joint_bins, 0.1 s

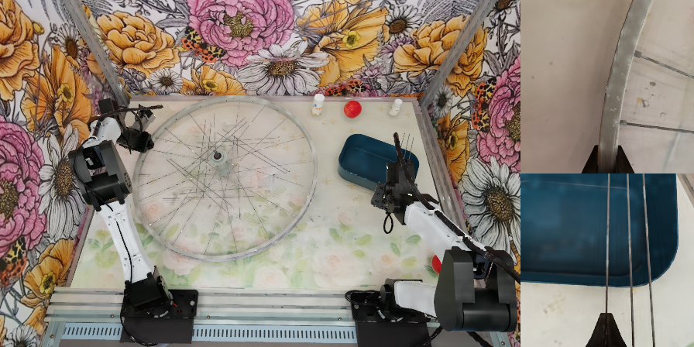R joints 0 75 35 -20 13 19, 302 -341 75, 51 -22 -83, -39 -92 1, 1. L joints 20 140 112 -45 22 37, 521 437 18, 39 -25 -89, -36 -93 10, 12. Camera -124 29 928, 51 1 -86, 2 -100 -1

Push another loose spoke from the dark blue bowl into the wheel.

128 127 131 124 128 128 0 128 128 128 128 128 128 21
